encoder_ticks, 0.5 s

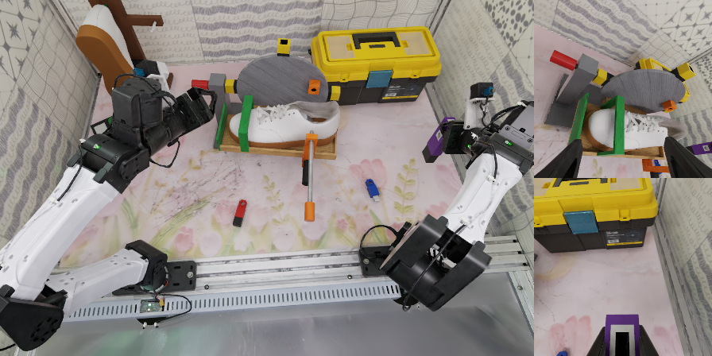R joints -46 51 45 -39 -35 -27, 248 -422 210, 81 -2 -58, -5 -100 -4, 24. L joints -32 54 58 -28 -4 -43, 282 145 309, 80 -43 -42, -11 -79 61, 73. Camera -192 26 833, 48 -2 -88, -7 -100 -2
1522,2630,2563,1603,1644,1738,24,1680,2659,2707,1726,1997,1561,73

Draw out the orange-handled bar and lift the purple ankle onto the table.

1448,2575,2456,1738,1702,1806,0,1871,2733,2811,1691,2146,1721,81
